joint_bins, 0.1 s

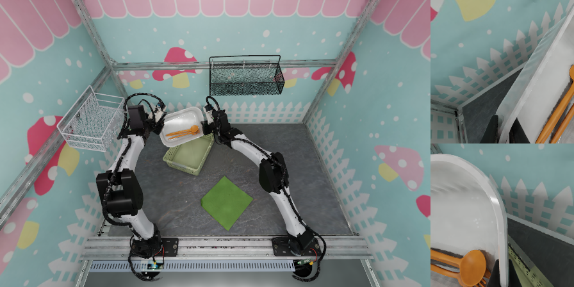R joints 35 140 127 -8 -4 8, 566 110 191, 72 59 -37, 57 -80 -16, 5. L joints 7 100 87 -16 20 35, 524 314 257, 85 -23 -47, -42 -83 -36, 12. Camera -123 44 884, 62 0 -79, 0 -100 0

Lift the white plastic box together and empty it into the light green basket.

128 132 122 152 126 126 0 127 121 114 148 123 131 0
